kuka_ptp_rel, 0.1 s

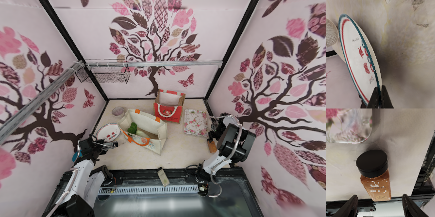R joints -32 102 69 -72 7 -22, 203 -460 70, -28 3 -96, -16 -99 1, 68. L joints 25 44 15 -19 11 103, 223 377 61, 67 10 -74, -73 -10 -68, 3. Camera -57 -59 799, 64 -2 -77, -3 -100 0

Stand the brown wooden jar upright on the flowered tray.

R: PTP_REL {A1 -0.06, A2 -0.12, A3 -0.08, A4 -0.01, A5 -0.10, A6 -0.10}
R: GRIP(68.4)
L: PTP_REL {A1 -0.11, A2 -0.21, A3 0.05, A4 -0.19, A5 -0.04, A6 -0.11}
L: GRIP(0.0)
